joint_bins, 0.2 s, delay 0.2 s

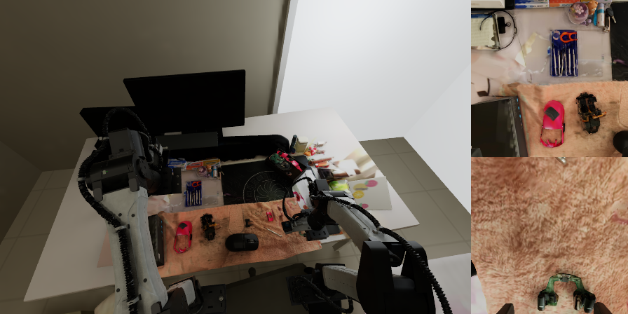R joints -6 75 38 -55 -6 -98, 173 -210 28, -3 10 -99, 100 4 -3, 53. L joints 13 77 98 -84 6 12, 270 258 299, 46 1 -89, 0 -100 -1, 94. Camera -49 63 804, 62 -4 -79, -9 -100 -2

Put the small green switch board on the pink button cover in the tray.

128 128 128 128 128 129 146 128 128 128 128 128 128 255
